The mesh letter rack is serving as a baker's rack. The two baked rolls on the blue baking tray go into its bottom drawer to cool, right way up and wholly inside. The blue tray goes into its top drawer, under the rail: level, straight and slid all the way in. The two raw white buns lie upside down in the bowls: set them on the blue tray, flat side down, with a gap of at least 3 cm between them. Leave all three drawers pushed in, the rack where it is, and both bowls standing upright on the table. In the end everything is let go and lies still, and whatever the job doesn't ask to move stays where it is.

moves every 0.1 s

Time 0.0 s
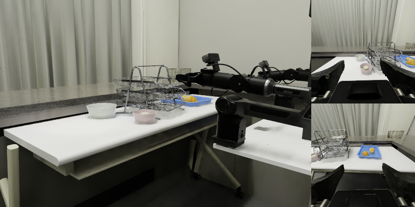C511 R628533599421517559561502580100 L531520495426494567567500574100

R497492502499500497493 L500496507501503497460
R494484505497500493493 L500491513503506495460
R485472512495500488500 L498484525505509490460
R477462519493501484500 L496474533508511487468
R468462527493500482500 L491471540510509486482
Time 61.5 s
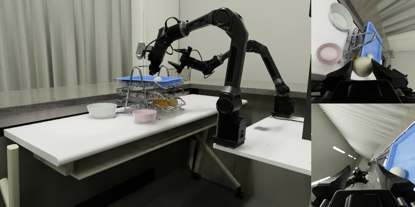C511 R523499590409472469463588528065 L499515549479560578510422562052

L510479551522490455490
L511479552520493453490
L512478552520494452490
L513476552519497451490
L514474552518499450490
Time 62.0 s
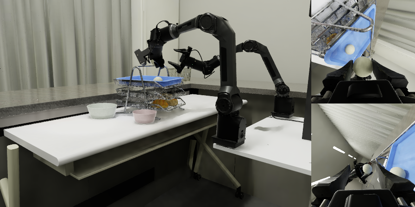C511 R523499590409472469463588528065 L502507568500545589454421540052

L515473550516502451490
L517472548515504452490
L516475537513505462490
L514478527510505471490
L511483515508505482490
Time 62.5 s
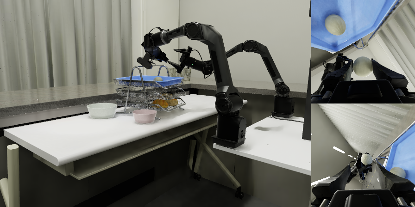C511 R523499590409472469463588528065 L505502583516530594422446531052

L509485508506504489490
L508487504505504493490
L507487503505504494490
L508487503505504494490
L508488503505503494490
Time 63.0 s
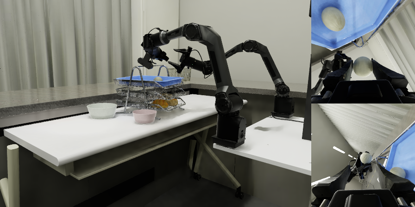C511 R523499590409472469463588528065 L506500585519526595419450530052

L506490502504503495490
L504493501503502497490
L502496501
hold
hold
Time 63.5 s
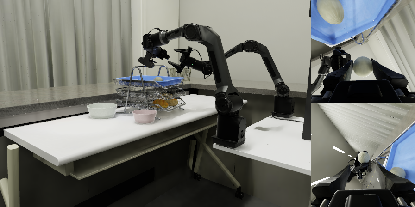C511 R523499590409472469463588528065 L507498585522523595418452530052

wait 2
R494499498500500501508
R487498496501500503508
R477495492502499506500
R470494490503499507500
R469492488502500505500
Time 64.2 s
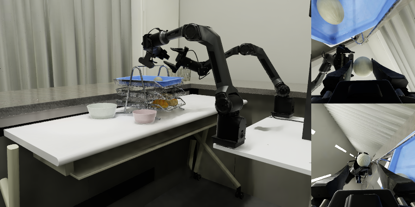C511 R517498588412467467457585531072 L507498585522523595418452531052

R471491489
R473490491499501501500
R475489492
R481490494
R486492496
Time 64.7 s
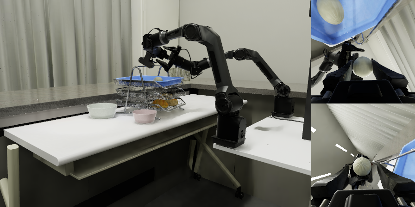C511 R507496584412465467455583532072 L507498585522523595418452531052

R492493498
R495494499
R497495499
R498495499
R498495499
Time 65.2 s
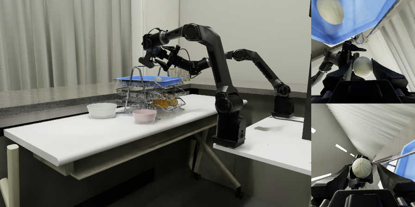C511 R506496584412466467455584531072 L507498585522523595418452530052

R498495499
R498496500
R499496500
R500497500
hold
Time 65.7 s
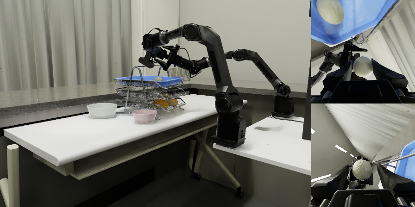C511 R506495584412466468456584531072 L507498585522523595418452531052

hold
R500499499500500500474
R500499500500500500474
R500499500500500500486
R500500500500500500495
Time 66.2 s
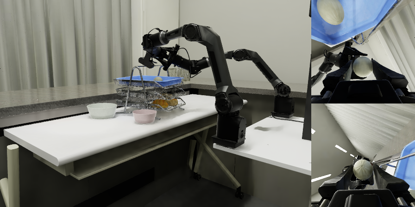C511 R505495584412466468456584531051 L507498585522523595418452530052

R500500500500500500495
R500500501500500500495
R500500501500500500505
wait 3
L500500500500500500520
L500500500500500500520
L500500500500500500513
hold
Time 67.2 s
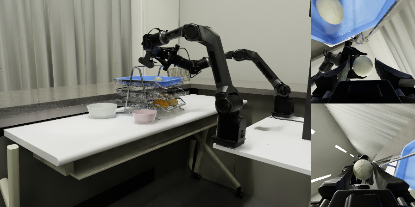C511 R505495584412466468456585531051 L507498585522522595418452530071

hold
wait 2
L498499491
L497497483
L494495470
L490492459500499501500
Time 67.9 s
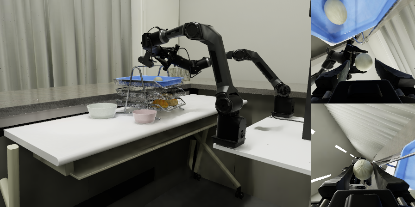C511 R505495584412466468456585531051 L507497582523522595417453531071

R502503502503505495500 L484487451500494502500
R503507505506510490500 L480483447500489504500
R505514510513519483500 L478481445500484505500
R508517514519524478500 L477482444500481505500
R511520517524526475500 L480489456500483504500
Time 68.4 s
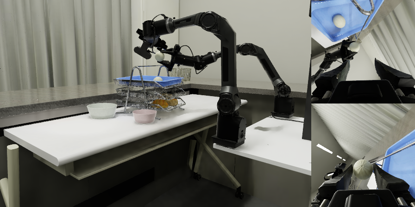C511 R507500587402489483482585550051 L499485558505519598416448514071

R512523519526525474500 L482497468499486503500
R513526521527523472500 L487505483498491501500
R514529521528521471500 L489510493498495500500
R515530521530519469500 L490512497498497500500
R516528522532517468500 L491512498498497500500
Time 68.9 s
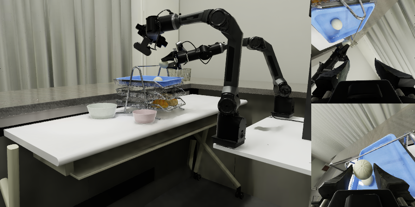C511 R513509594404525513526563573051 L498482552497519598416446508071

R517526523531515467500 L491512499498497499500
R518524524529514465500 L491511499498497499500
R514527525525513467500 L492509499
R512533525523512467500 L495507500
R505536521517508475500 L497506501
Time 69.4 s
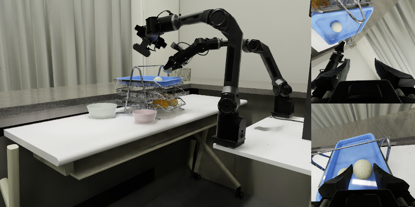C511 R518517601427555541558519579051 L496484551495519598416446506071

R499535518513505483500 L498505501
R494529514510503491500 L499504501
R492523513509502495500 L499503501
R494515513508501497500
R496510513508501498500
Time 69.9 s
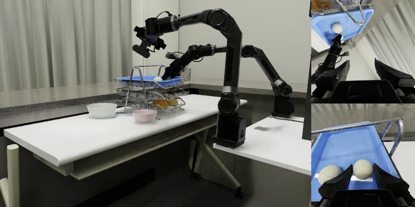C511 R516530602437563545562507578051 L495485552494520598415447506071

R498503512508501499500
R499501511508501499500
R500501510508501499500
R501501510508500498500
R501501510508500498500
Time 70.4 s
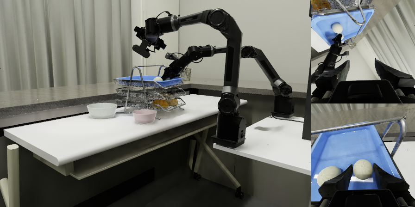C511 R515531603436562546563507578051 L495485552494520598415447506071

R501501510508500498500
R501501509508500498500
R502501510508500497500
R502501509506500498500
R502501507505501498500
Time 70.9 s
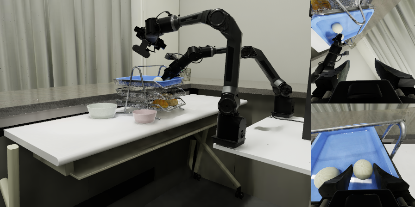C511 R515531604436561547562504578051 L495485552494520598415447506071

R502501505503501498500
R502501504
R502500503
R502500503
R502501502
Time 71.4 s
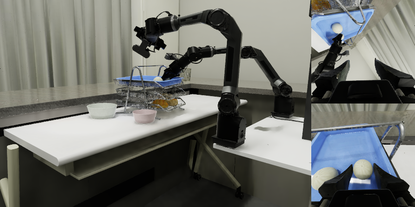C511 R515531604437560549562502578051 L495485552494520598415447506071

R501501502
R501500501
hold
hold
hold
hold
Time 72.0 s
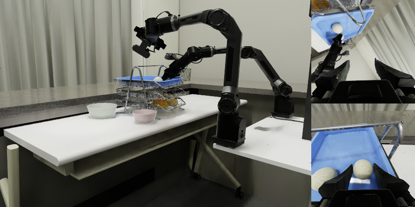C511 R515531605437560549562501578051 L495485552494520598415447506071

R500500500500500500515
R500500500500500500515
R500500500500500501509
hold
hold
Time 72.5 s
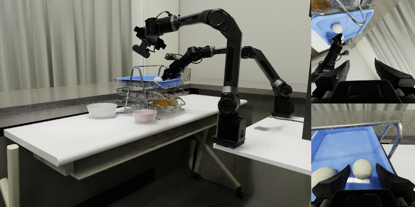C511 R516531605438561550563500578065 L495485552494520598415447506071

hold
R499498499
R499498499
R501493499
R503488499
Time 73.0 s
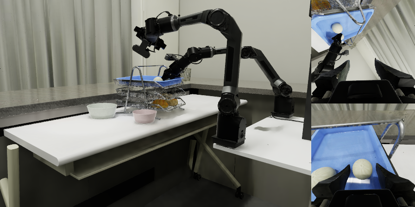C511 R516532605438560550563501578065 L495485552494520598415447506071

R508478498
R514470497
R522466493
R527467489
R534473478499500497500
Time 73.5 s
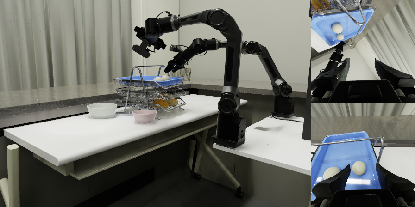C511 R522518604437558551563501578065 L495485552494520598416447506071

R538478467499500496500
R540483459499500497500
R540485457
R531490468
R522496478
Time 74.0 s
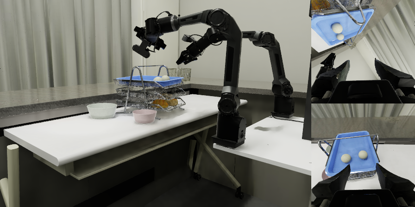C511 R537507588435559548562503579065 L495485552494520598416447506071

R511503490
R505508498501501497500
R502510500501501497500
R501510500501501497500
R500510500501501497500
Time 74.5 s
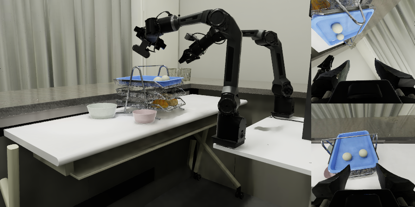C511 R539507586435559548562504578065 L495485552494520598416447506071

R499509500501500497500
R500509500501500497500
R500508500501500497500
R500508500
R499506501
R499504501
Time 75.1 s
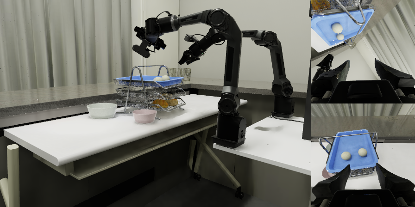C511 R539508586437560549562502578065 L495485552494520598416447506071

hold
hold
hold
hold
hold
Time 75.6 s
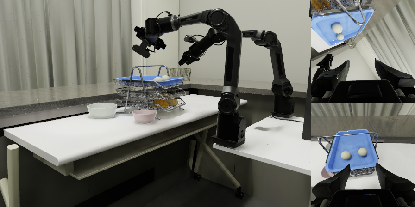C511 R539509586437560549562501578065 L495485552494520598416447506071

hold
hold
hold
hold
hold
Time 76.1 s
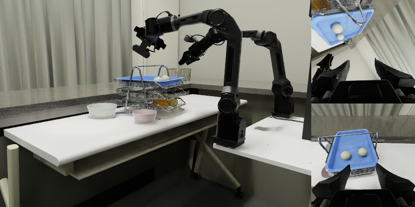C511 R539509586437560549562501578065 L495485552494520598416447506071

hold
hold
hold
hold
hold
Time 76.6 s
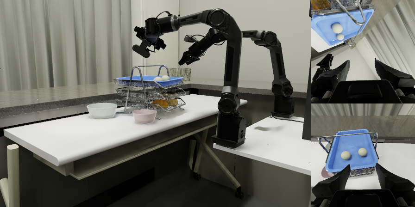C511 R539509586437560549562501578065 L495485552494520598416447506071

done
